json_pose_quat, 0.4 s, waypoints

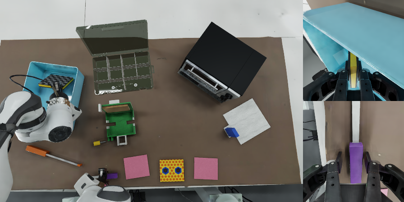R 203 237 8, 3 5 -100, 100 6 3, 44. L 649 460 81, 64 41 -65, -74 11 -66, 19. Camera 458 19 877, 14 -1 -99, -1 -100 1
{"right": {"position": [0.203, 0.237, 0.008], "rotation": [0.008, -0.687, -0.726, -0.030], "gripper": 0.044}, "left": {"position": [0.649, 0.460, 0.081], "rotation": [0.405, -0.659, 0.626, -0.100], "gripper": 0.019}}

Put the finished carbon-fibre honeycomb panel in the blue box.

{"right": {"position": [0.204, 0.236, 0.011], "rotation": [0.007, -0.686, -0.727, -0.031]}, "left": {"position": [0.651, 0.461, 0.081], "rotation": [0.406, -0.658, 0.626, -0.101], "gripper": 0.006}}
